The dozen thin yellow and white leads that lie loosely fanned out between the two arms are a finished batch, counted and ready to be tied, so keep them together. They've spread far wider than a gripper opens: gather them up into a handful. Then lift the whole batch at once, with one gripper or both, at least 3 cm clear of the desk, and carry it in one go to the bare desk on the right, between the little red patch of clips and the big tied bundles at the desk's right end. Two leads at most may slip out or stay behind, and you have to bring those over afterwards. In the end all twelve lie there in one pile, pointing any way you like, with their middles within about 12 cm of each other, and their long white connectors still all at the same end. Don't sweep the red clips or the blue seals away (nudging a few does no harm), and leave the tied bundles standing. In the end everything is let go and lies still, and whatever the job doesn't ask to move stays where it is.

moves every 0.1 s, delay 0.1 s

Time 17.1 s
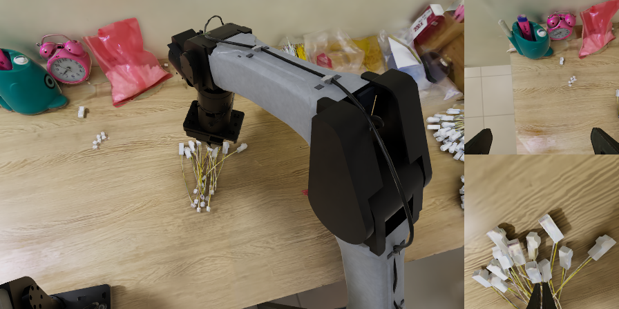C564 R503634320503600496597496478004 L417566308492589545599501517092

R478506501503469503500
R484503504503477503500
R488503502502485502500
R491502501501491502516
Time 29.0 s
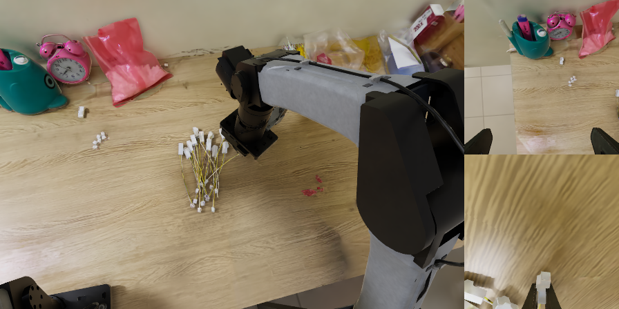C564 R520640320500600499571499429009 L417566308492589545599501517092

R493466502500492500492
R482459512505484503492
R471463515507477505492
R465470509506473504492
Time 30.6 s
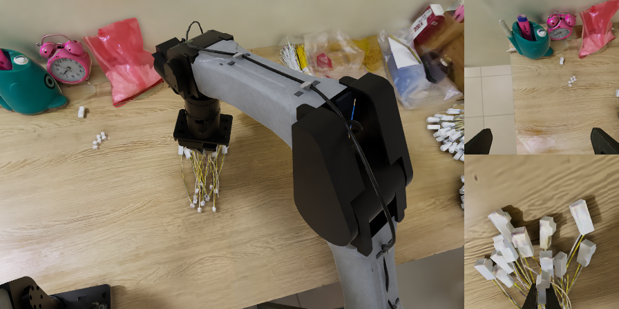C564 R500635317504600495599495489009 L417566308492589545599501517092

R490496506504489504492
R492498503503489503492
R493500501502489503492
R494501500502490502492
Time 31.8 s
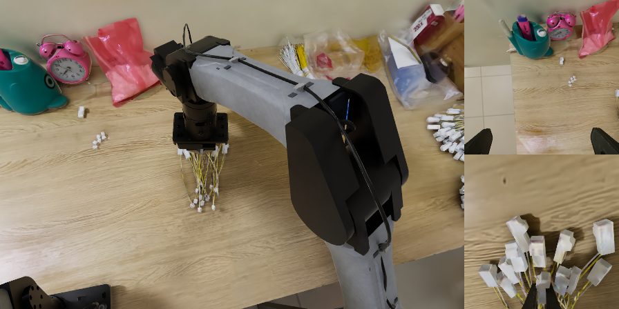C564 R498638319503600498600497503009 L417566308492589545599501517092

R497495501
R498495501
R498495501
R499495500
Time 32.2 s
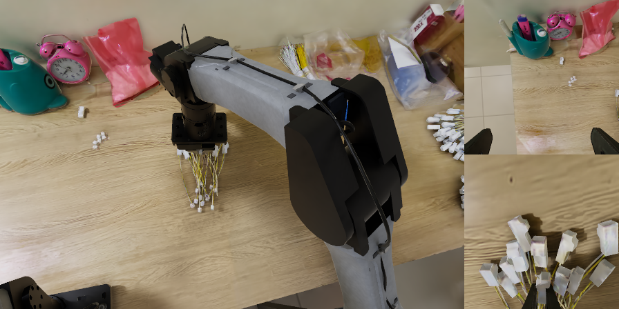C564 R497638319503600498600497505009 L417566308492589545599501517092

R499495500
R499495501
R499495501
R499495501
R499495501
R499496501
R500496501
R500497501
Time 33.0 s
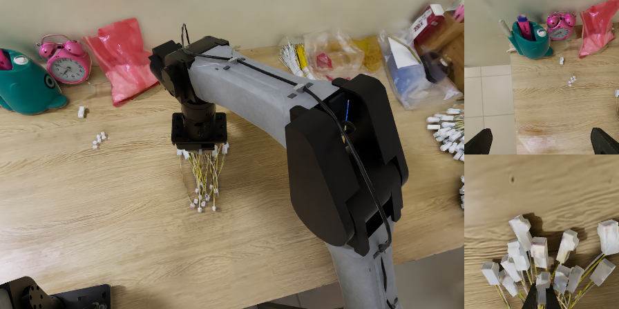C564 R497637318502600498600498505009 L417566308492589545599501517092

R500498501
hold
hold
hold
R500500500500500500514
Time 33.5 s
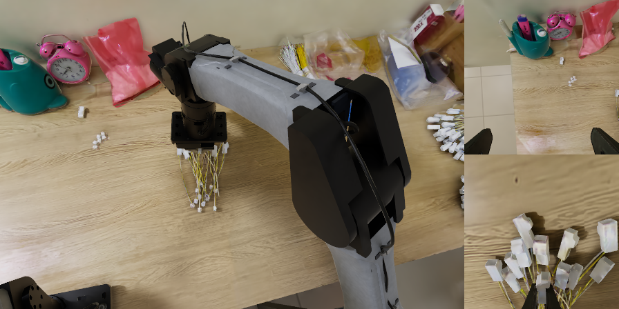C564 R497637319501600499600499505009 L417566308492589545599501517092

R500500500500500500511
R500500500500500500507
hold
hold
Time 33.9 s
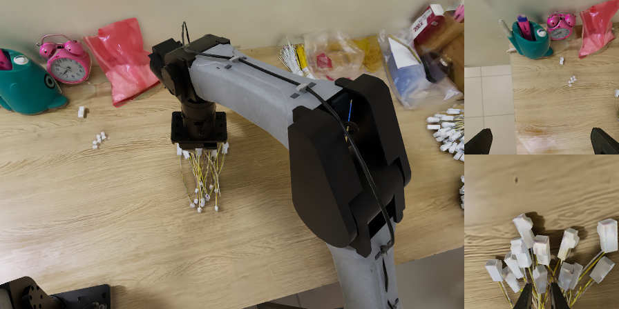C564 R497637319501600499600499505019 L417566308492589545599501517092

hold
hold
R500488500
R500476500
R500473490501501501540
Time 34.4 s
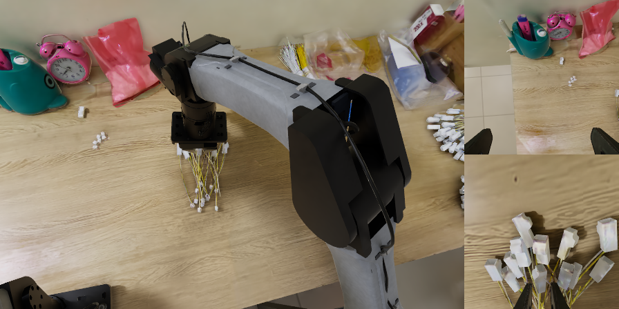C564 R498636318502600497600498505019 L417566308492589545599501517092

R498474485503501503540
R500480476502502502540
R501491475500502500533
R501499479499502499521
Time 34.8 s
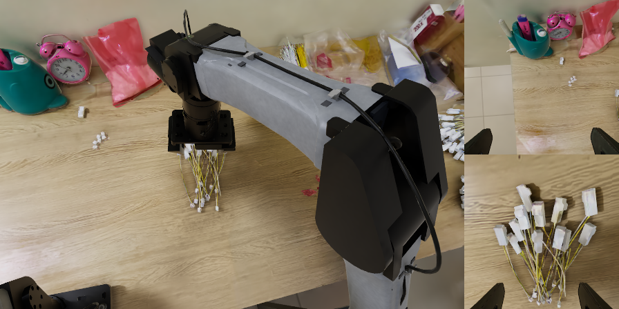C564 R498627312500600500600500505078 L417566308492589545599501517092

R501507487499502499506
R500510494
R500511497
R500508497
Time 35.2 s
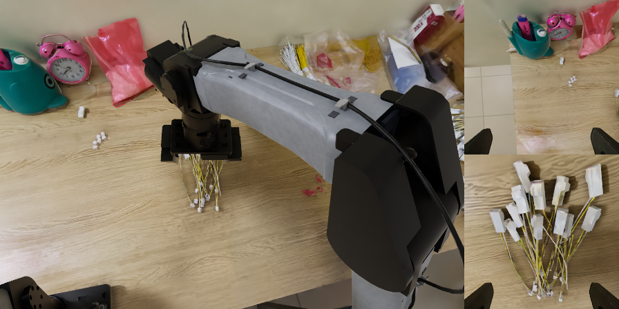C564 R498628309501600499600499504092 L417566308492589545599501517092

R500509497
R500511498
R500512498
R500512497
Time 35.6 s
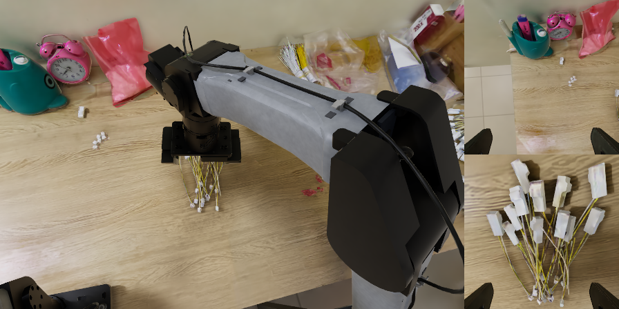C564 R498630309500600500600500504092 L417566308492589545599501517092

R501511497
R501509497
R501508497
R500507497
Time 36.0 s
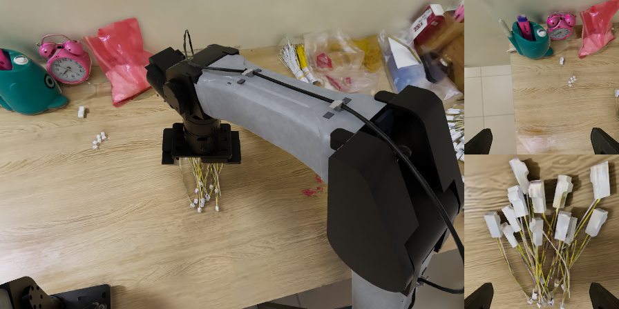C564 R498631309500600500600500504092 L417566308492589545599501517092

R500507497
R500507497
R500507498
R501507499
R501506499
R501506499
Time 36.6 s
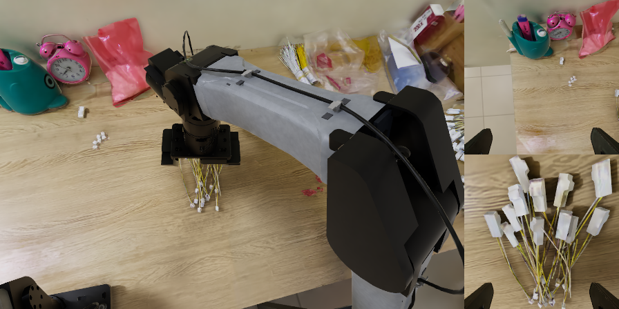C564 R498631308500600500600500503092 L417566308492589545599501517092

R501505499
R501505499
R501504499
hold
hold
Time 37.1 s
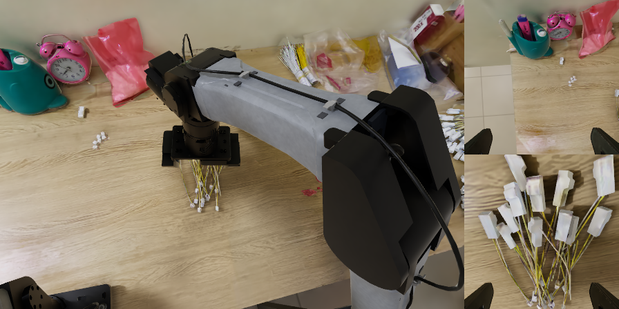C564 R498633308501600499600499503092 L417566308492589545599501517092

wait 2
R500506495500498500500
R499511491500497500500
R500509490500497500500
R500506495
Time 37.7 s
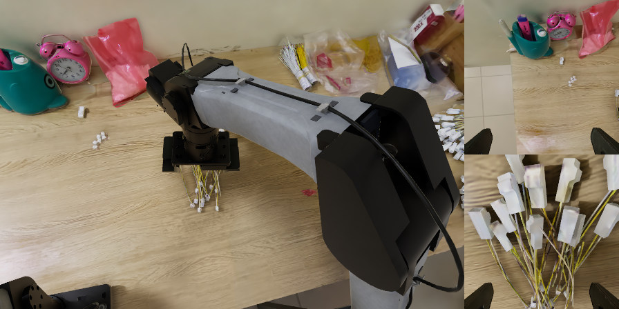C564 R498636306502600498600499505092 L417566308492589545599501517092

R500505500
R500504501
R500505501
R500505501
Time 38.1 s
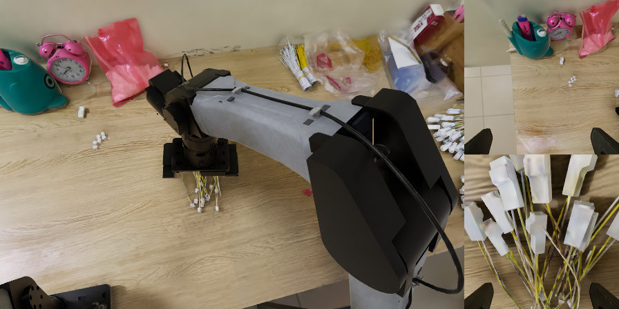C564 R498639305501600499600499505092 L417566308492589545599501517092

R500507501
R501508500
R502506499
R502504499
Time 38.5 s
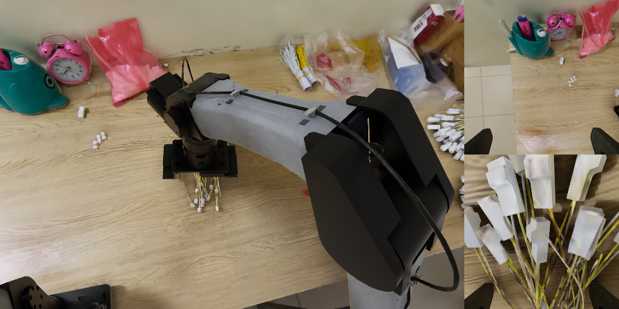C564 R498640306500600500600500505092 L417566308492589545599501517092

R502504499
R502504499
R502504499
R502504499
R502504499
R502504499
R502504499
R502504499
R502504499
R502504499
R502504499
R502504499
R504504502499499499483
R505504505499500499483
R506504506499500499492
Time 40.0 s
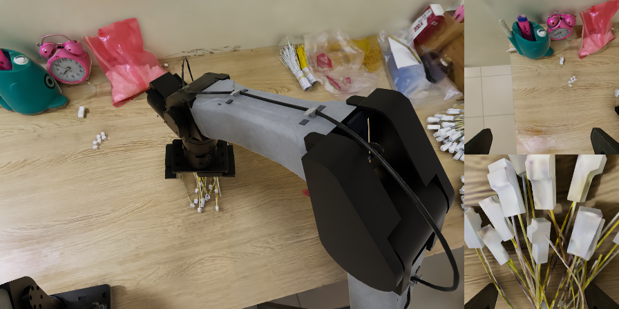C564 R498640306500600500600500505079 L417566308492589545599501517092

R506504508499500499483
R507503510499500499483
R507503511499500499492
R506503510
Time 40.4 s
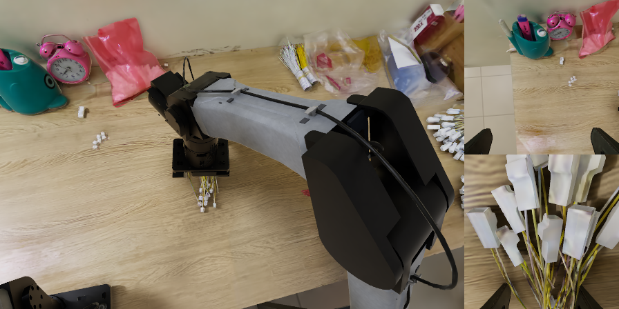C564 R498640306500600499600500505059 L417566308492589545599501517092

R506503509
R505503508
R505503508
R505503506
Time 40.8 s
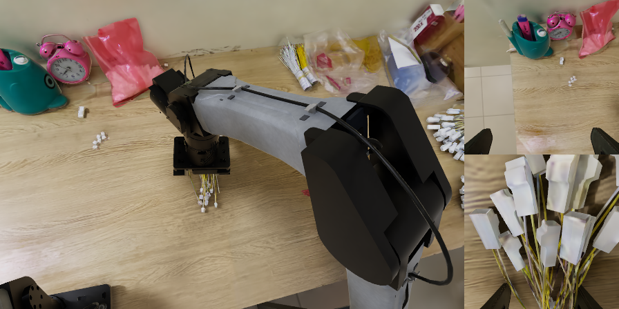C564 R498640307500600499600500505059 L417566308492589545599501517092

R504503504
R503503503
R502503502
R502503502
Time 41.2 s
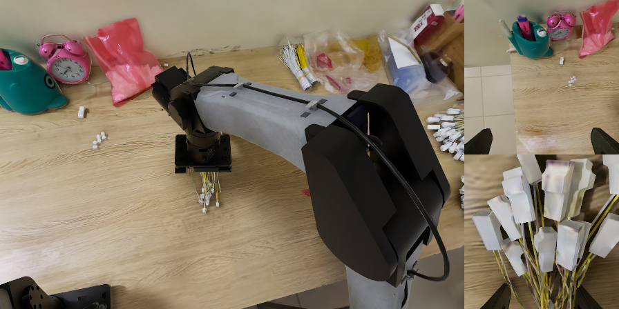C564 R499640308500600499600500505059 L417566308492589545599501517092

R502503501
R502503501
R502503501
R502503501
R502503501
R502503501
R502503501
R502503501
R502503501500500499460
R502503501500500499460
R502503500500500499471
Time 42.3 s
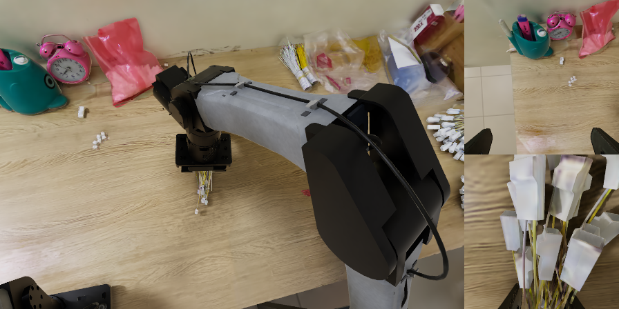C564 R499640309500600499600500505029 L417566308492589545599501517092

R501503498500500499489
R501503498500500499492
R501504498499500499494
R501504498499500499494
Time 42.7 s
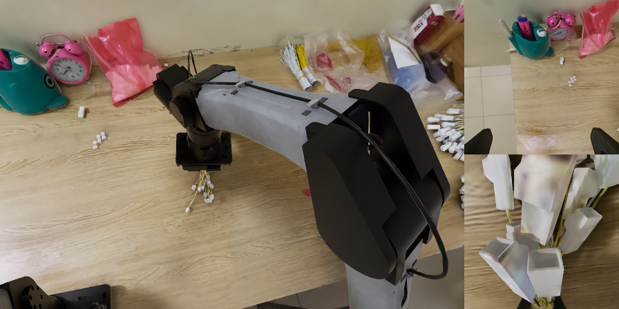C564 R499640309500600499600500505015 L417566308492589545599501517092

R501503498500500499494
R501497498
R501492498
R501479498
R500467499
R498457502
